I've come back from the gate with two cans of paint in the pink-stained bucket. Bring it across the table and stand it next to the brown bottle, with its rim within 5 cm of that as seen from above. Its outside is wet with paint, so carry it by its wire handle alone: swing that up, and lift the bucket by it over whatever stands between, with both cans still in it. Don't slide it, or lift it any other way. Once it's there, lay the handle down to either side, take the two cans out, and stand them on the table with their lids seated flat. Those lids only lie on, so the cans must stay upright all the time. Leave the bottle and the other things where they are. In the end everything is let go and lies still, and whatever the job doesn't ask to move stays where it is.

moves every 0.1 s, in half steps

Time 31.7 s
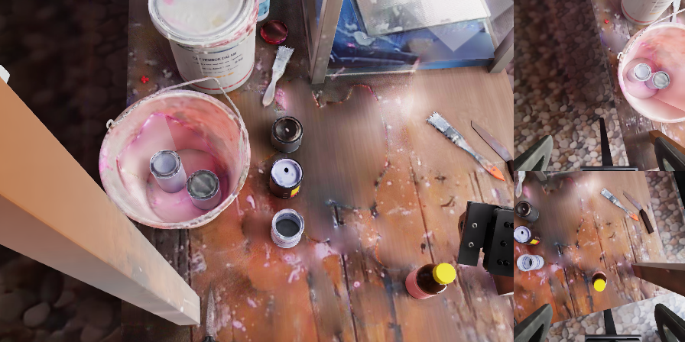C569 R571636285509588546599498485094 L420638309509589544599498484094

R480510517500498508500
R459518536503494516500
R441528552503492524488
R428532564506490527488
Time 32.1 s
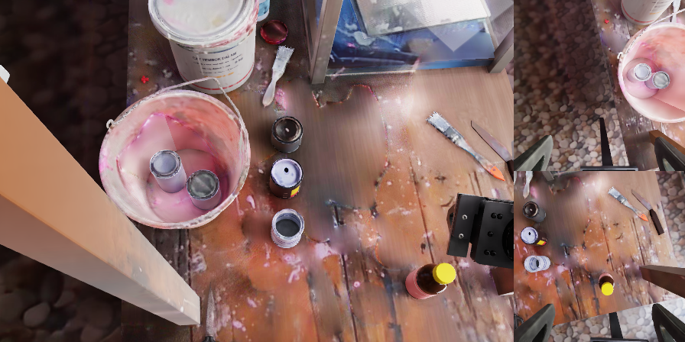C569 R567639289503589546599504487086 L420638309509589544599498484094

R423530568508490531494
R421524569510490532492
R420522571510490532492
R417522570511490534500
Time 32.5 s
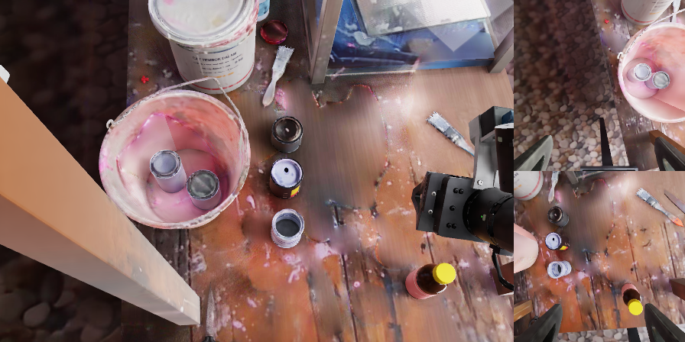C569 R557644298488588547598517492076 L420638309509589544599498484094

R418524572511490534492
R417524570511490534492
R416520572511490534500
R413518571511490534492
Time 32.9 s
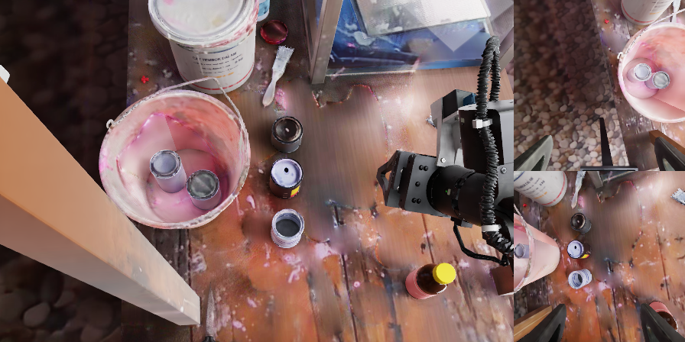C569 R546650307474584548595531497067 L420638309509589544599498484094

R413518571511488536492
R415520569511488536500
R415520569511488536492
R413518569511488536492
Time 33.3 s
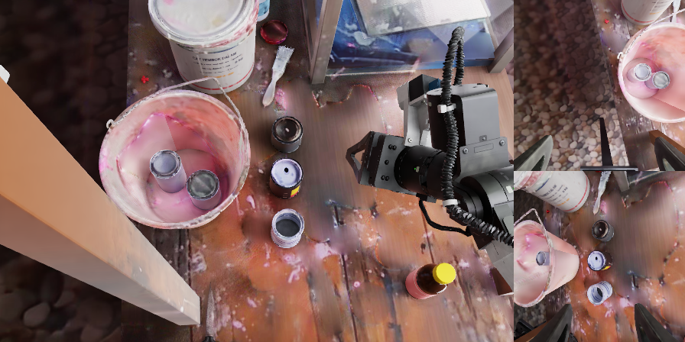C569 R536655317460578548589545501056 L420638309509589544599498484094

R410516568511488536500
R412516567511488536492
R412516565511486536492
R412516565511486536500
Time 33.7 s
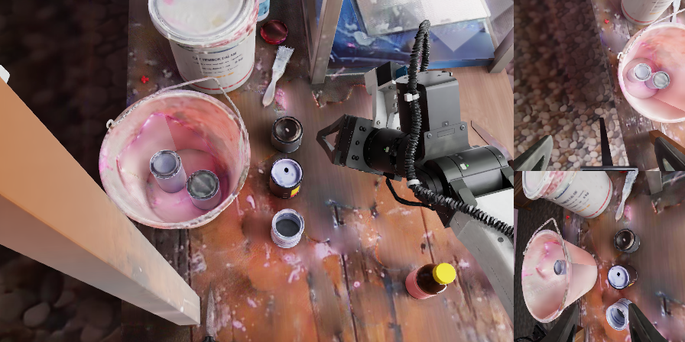C569 R525660326447570548581558506046 L420638309509589544599498484094

R412516565511486536495
R411512564511486536495
R409506564514486538500
R411496564516486537500
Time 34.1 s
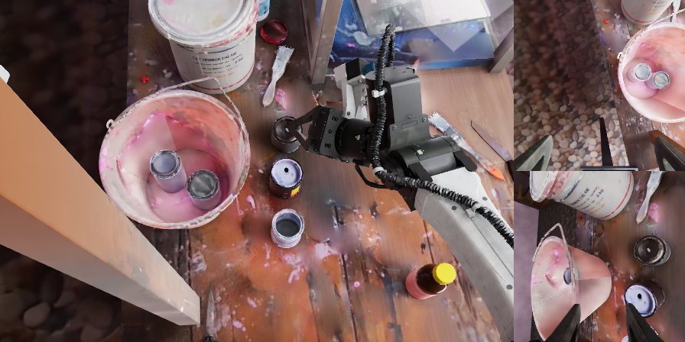C569 R515668333437563545574567509042 L420638309509589544599498484094

R417486562517488534500
R426474557518488532500
R436466549519490528500
R446464540518490524500
